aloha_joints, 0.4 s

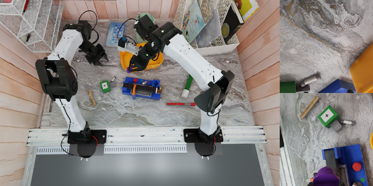R joints 40 118 122 -74 -32 -19, 293 60 210, -14 59 -80, 87 -31 -38, 27. L joints -2 122 103 -73 23 -37, 398 220 81, -6 -38 -92, 58 -76 27, 39. Camera -18 20 808, 30 1 -95, -1 -100 -1
[-0.042, 2.132, 1.798, -1.281, 0.397, -0.650, 0.43, 0.702, 2.065, 2.126, -1.296, -0.558, -0.324, 0.30]

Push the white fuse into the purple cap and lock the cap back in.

[-0.137, 1.882, 1.502, -1.068, 0.210, -0.089, 0.43, 0.689, 2.182, 2.283, -1.502, -0.624, -0.498, 0.18]
